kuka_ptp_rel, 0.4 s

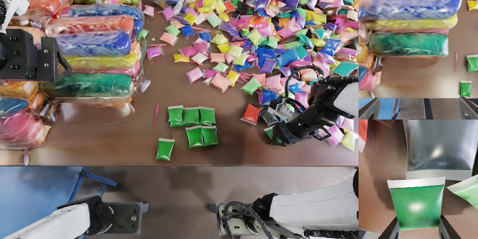R joints -29 98 57 -53 0 -47, 231 -341 20, -6 4 -100, 31 -95 -6, 45. L joints 13 77 99 -85 5 12, 273 264 309, 47 2 -88, 0 -100 -2, 94. Camera 53 -1 552, 43 0 -90, 0 -100 0

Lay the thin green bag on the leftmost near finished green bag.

R: PTP_REL {A1 13.22, A2 -8.49, A3 -1.12, A4 -5.33, A5 -0.02, A6 14.01}
R: GRIP(33.8)
